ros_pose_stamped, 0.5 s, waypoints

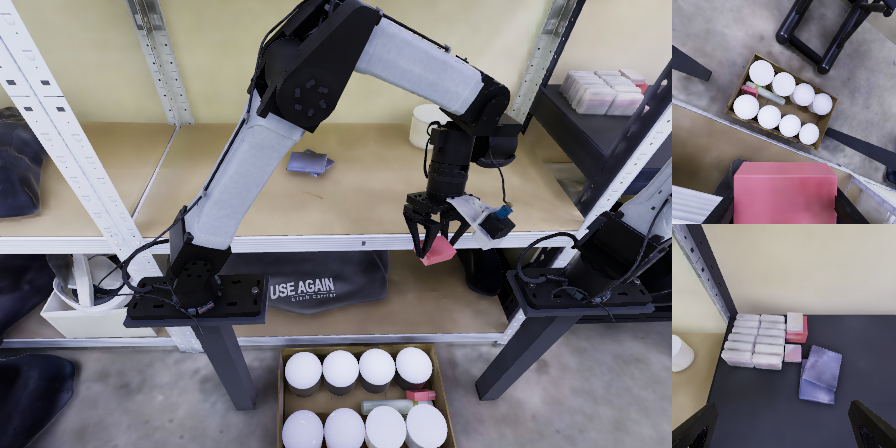R 274 -580 792, 84 0 -55, 1 -100 1, 95. L 60 -70 529, -39 5 -92, -42 88 23, 59. Camera -316 121 974, 70 -5 -72, -4 -100 2
right_pose: {position: {x: 0.2743, y: -0.5804, z: 0.7916}, orientation: {x: 0.879, y: 0.004, z: 0.477, w: 0.001}}
right_gripper: {position: 0.0946}
left_pose: {position: {x: 0.0596, y: -0.0702, z: 0.5292}, orientation: {x: 0.236, y: -0.951, z: -0.074, w: 0.187}}
left_gripper: {position: 0.0592}

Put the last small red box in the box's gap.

right_pose: {position: {x: 0.2744, y: -0.5802, z: 0.7918}, orientation: {x: 0.879, y: 0.004, z: 0.477, w: 0.001}}
left_pose: {position: {x: -0.0060, y: -0.0749, z: 0.3334}, orientation: {x: 0.120, y: -0.973, z: -0.032, w: 0.192}}
left_gripper: {position: 0.0558}
